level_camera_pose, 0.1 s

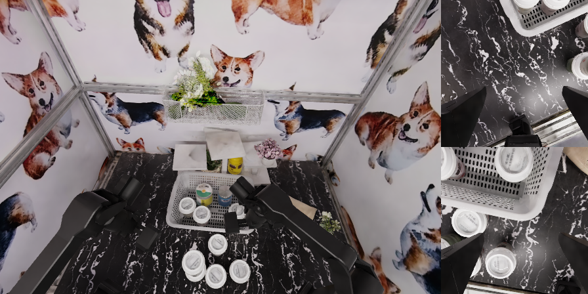R 119 709 301, -5 99 15, 99 3 14, 82. L -233 650 262, 11 97 22, 88 1 -48, 82. Camera 893, 2 72 69, 100 -3 0
R530677325495599515599503514082 L442663316511597522588501452082

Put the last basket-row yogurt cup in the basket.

R518685325497599513600502504082
